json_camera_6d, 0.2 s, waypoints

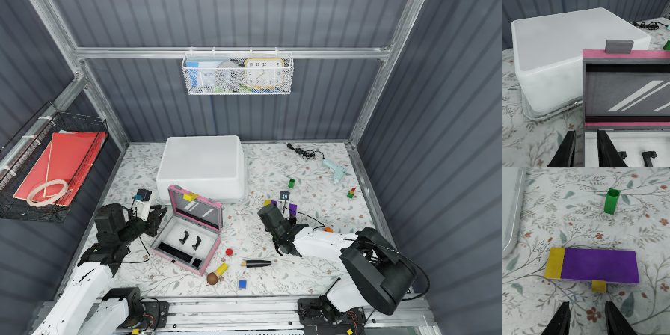R 105 179 896, 8 -18 98, 99 14 -5, 32. L -307 143 812, 37 -34 86, 91 31 -27, 20. Camera 867, -1 -64 -77
{"right": {"position": [0.105, 0.179, 0.896], "rotation": [0.126, -0.974, -0.187, 0.989, 0.138, -0.051], "gripper": 0.032}, "left": {"position": [-0.307, 0.143, 0.812], "rotation": [0.174, -0.889, -0.423, 0.911, 0.309, -0.274], "gripper": 0.020}}

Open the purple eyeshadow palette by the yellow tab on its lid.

{"right": {"position": [0.120, 0.185, 0.896], "rotation": [0.122, -0.973, -0.198, 0.978, 0.151, -0.143], "gripper": 0.032}, "left": {"position": [-0.307, 0.143, 0.812], "rotation": [0.174, -0.889, -0.423, 0.911, 0.308, -0.273], "gripper": 0.020}}
